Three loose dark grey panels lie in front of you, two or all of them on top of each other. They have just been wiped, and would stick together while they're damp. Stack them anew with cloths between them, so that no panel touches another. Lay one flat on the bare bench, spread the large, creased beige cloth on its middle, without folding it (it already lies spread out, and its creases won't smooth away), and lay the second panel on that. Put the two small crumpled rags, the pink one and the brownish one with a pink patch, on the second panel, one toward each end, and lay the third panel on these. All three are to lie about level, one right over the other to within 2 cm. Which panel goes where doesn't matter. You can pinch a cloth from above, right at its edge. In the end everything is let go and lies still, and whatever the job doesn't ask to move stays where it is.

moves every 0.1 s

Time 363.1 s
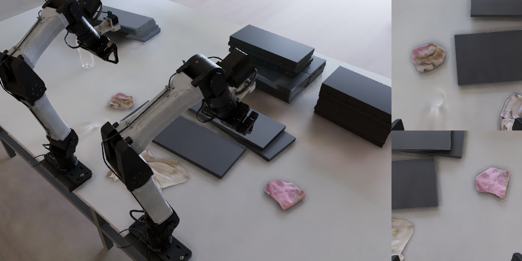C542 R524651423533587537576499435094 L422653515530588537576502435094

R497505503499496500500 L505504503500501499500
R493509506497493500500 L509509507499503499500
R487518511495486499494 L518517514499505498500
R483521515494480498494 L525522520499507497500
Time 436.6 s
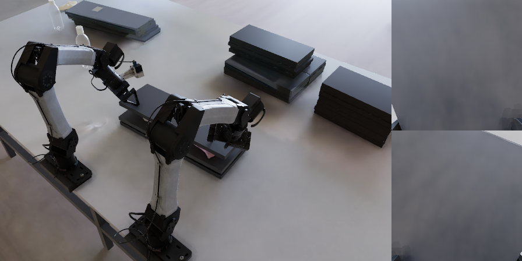C542 R523706461489588547597520486093 L437704518549586510552480417093

R455490522519484513500 L518499464490514479500
R460492524519485513500 L523501466490514478500
R463492526520485512500 L528501470491514477500
R465491527520485512500 L530500472492514477500
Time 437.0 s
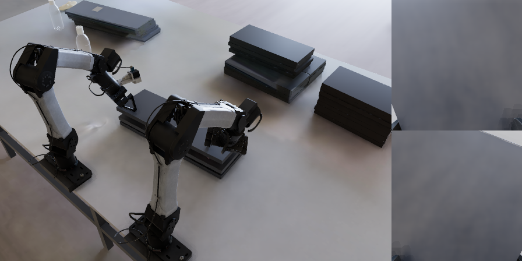C542 R521710460489588547597520487093 L434709517549587510552480417093

R465490527519485512500 L530497472491514477500
R464490527519485513500 L529497472491514478500
R464491526518485513500 L529498471490514479500
R463494525517485514500 L528500470489514479500
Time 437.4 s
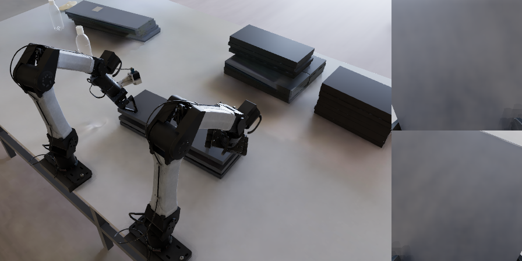C542 R522712460490587549598518487093 L435711518551586512552481417093

R462495524517485514500 L527501469489514480500
R462497524516485515500 L526502468488514480500
R461499523515485515500 L526503467488514481500
R460498522515485516500 L525502467487514481500
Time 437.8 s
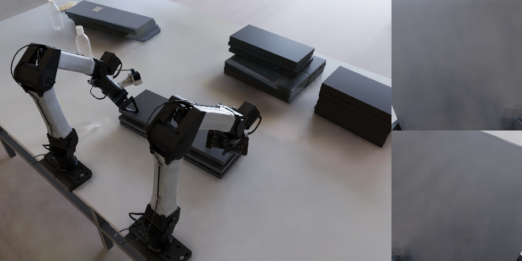C542 R523712462492586551598516488093 L436712518552584513551482416093

R459497520514485516500 L524501465486514482500
R458497519513485517500 L523501464486514482500
R458497519513485517500 L523500464486514482500
R458497519513485517500 L523500464486514482500
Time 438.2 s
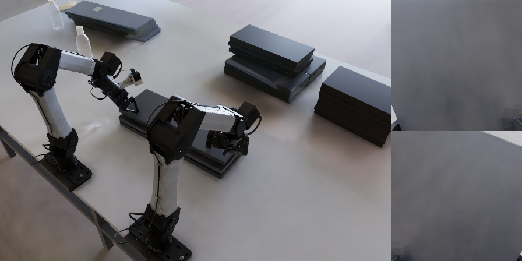C542 R523712462492585551598516488093 L436713519552584513551482416093

R458496519513485517500 L523500463485514482500
R457497518513485517500 L523500463485514482500
R457497518513485517500 L523500463485514482500
R467501512509488515500 L515505469487510487500
R476505506506492513500 L507509474488507491500
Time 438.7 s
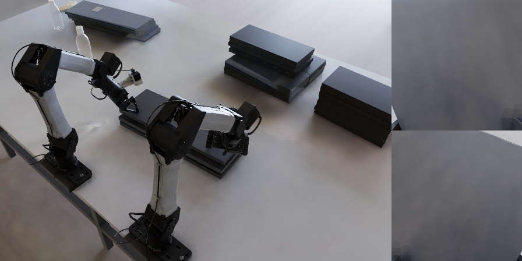C542 R523713462493585552598516488093 L436713519552584513551482416093

R485510500502496510500 L499514480489503495500
R493514495499499508500 L492518485490500499500
R505516486497502506500 L481520492491497502500
R517517477494505504500 L469522499491495505500
R517517477494505504500 L469522499492495506500
R523507477493503504500 L469511507494496505500
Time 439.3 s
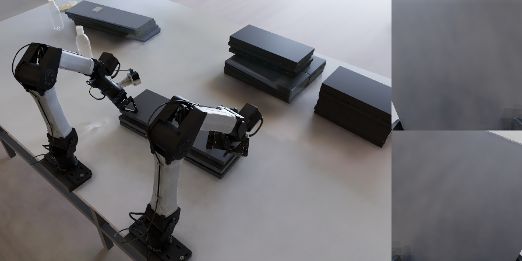C542 R523712461489584552598519490093 L435713519555583511549479415093

R529497478492501503500 L470499516496496504500
R533486478492501502500 L470486521498495504500
R530482476491501502500 L471481519497496504500
R522481473490502503500 L470480509494496506500
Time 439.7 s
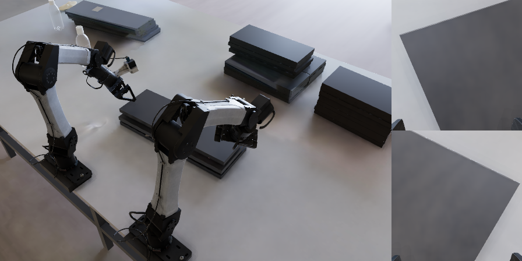C542 R529701462487583554598519493093 L434701527560579514546481413093

R517481472489502503500 L469480503492495507500
R515487472489504503500 L469488498491494509500
R515493472489505503500 L470495494490494509500
R514505474490505503500 L471507493491494509500
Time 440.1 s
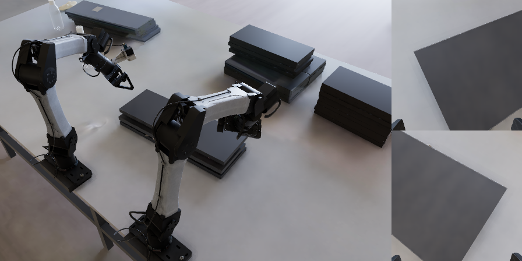C542 R530691460485584552598520495093 L433690528560579513545480413093

R515512475490505502500 L471513495492493509500
R516516478491506501500 L472517497493493509500
R518516480492506501500 L473517499494492508500
R519516481492506500500 L473516501495492508500
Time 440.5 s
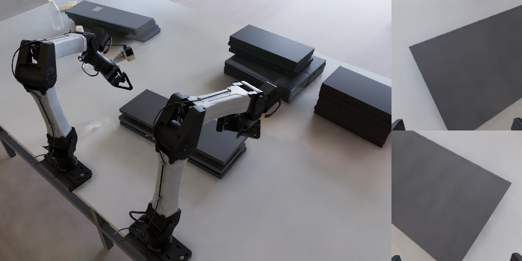C542 R529691459483584551597523495093 L432690527560579511545478413093

R520516481492506499500 L474516502495492508500
R518515484493505499500 L477515501496494508500
R512511489494503498500 L484514499496496507500
R506506494496502498500 L490512498497498505500
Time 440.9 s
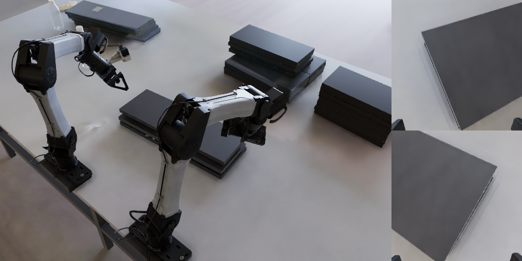C542 R533694455485587547597522490093 L427692527556582512550478416093

R503502497 L494510498498499503500
L497507499
L500504500
L501501501
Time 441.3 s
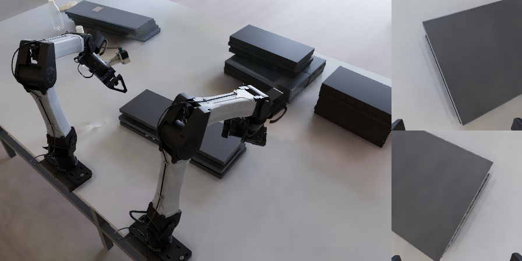C542 R534695454486588545597521489093 L426694527553584511551478417093

L501501501
hold
L501501501
hold
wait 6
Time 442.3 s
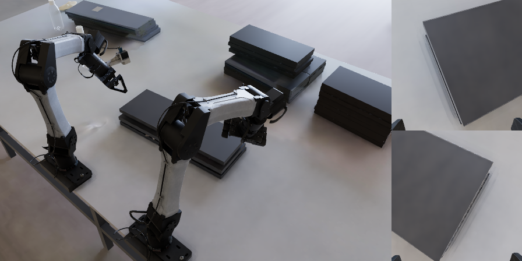C542 R534695454486588545597521489093 L426694527553584511551478417093

hold
hold
hold
hold
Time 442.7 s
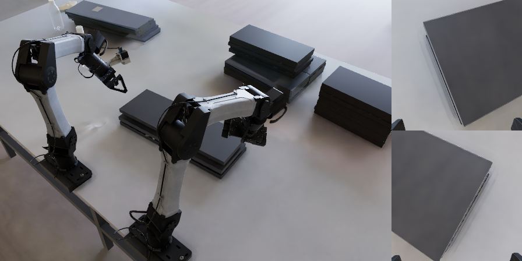C542 R534695454486588545597521489093 L426694527553584511551479417093

hold
hold
hold
hold
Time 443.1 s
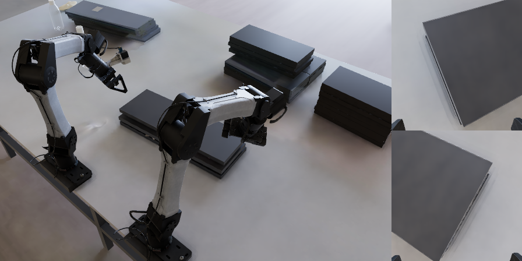C542 R534695454486588545597521489093 L426694527554584511551478417093

hold
hold
hold
hold
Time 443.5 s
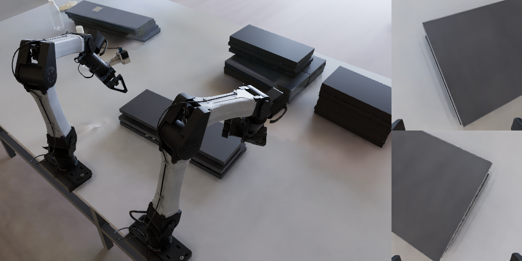C542 R534695454486588546597521489093 L426694527554584511551478417093

done
